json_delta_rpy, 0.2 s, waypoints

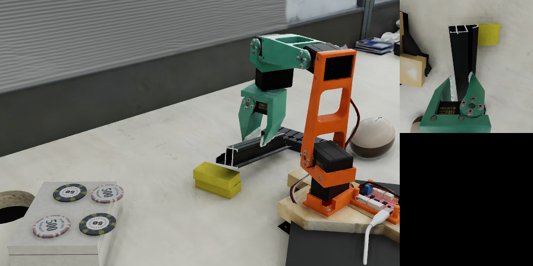R 95 -123 66, 2 -7 -100, 93 -37 5, 18. Camera 20 499 352, 22 -88 -42, -97 -24 -1

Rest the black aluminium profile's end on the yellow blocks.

{"arm": {"position": {"x": -2.2, "y": -2.6, "z": -3.9}, "rotation": {"roll": 0.2, "pitch": 0.0, "yaw": -2.1}, "grip": 0.00}}
